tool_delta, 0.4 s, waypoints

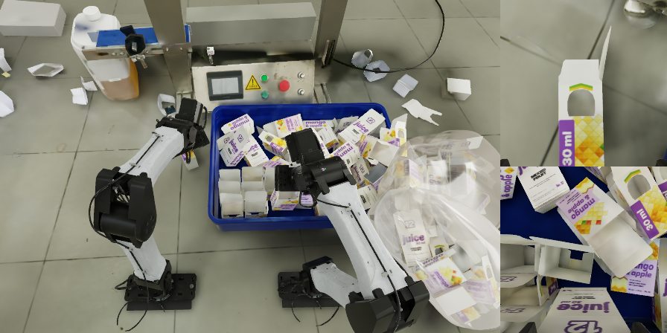R 125 668 340, -9 90 42, 100 8 5, 64. L -203 756 510, -23 87 43, 88 0 47, 93. Camera 875, 2 87 49, 100 -2 0

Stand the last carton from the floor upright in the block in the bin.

R501498505500501500497 L501501510499500499479
